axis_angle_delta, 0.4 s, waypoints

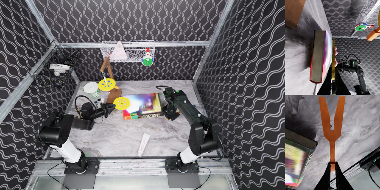R 268 -242 127, 1 1 -100, -83 -56 -2, 12. L 364 137 132, 56 -82 -15, 9 -12 99, 5. Camera -126 -70 867, 63 0 -78, -1 -100 -1

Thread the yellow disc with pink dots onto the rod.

right position: 1.1 1.4 1.8; rotation: -0.04 0.07 1.00 14.4; gripper: 0.0
left position: -1.5 6.2 -0.4; rotation: 0.23 0.12 0.97 4.5; gripper: 0.0
